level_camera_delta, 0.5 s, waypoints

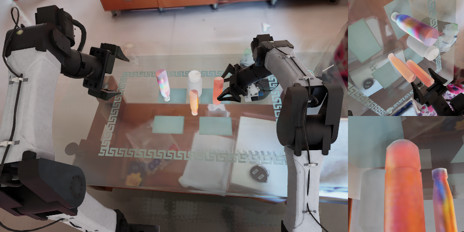R 107 609 487, -73 68 11, -18 -3 -98, 84. L -195 415 403, 44 79 42, 33 -58 75, 91. Camera 700, -9 84 53, 99 11 0

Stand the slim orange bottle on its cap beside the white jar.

R549476493502499500502 L500500500500500500501
